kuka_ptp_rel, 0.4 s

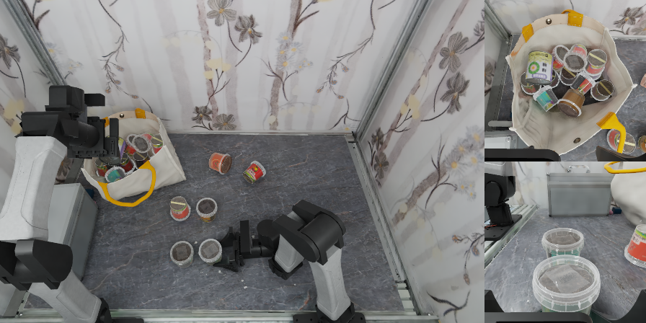R joints 37 118 23 79 -51 -14, 203 9 11, 0 99 -17, 100 0 1, 51. L joints 1 99 115 -70 0 0, 387 312 284, 60 2 -80, 2 -100 0, 74. Camera -122 -46 895, 62 -3 -78, -2 -100 2

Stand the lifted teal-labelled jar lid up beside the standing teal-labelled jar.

R: PTP_REL {A1 0.01, A2 0.00, A3 -0.03, A4 0.05, A5 0.09, A6 -0.02}
R: GRIP(74.0)
L: PTP_REL {A1 -0.88, A2 5.55, A3 5.28, A4 -2.50, A5 -4.33, A6 -3.75}
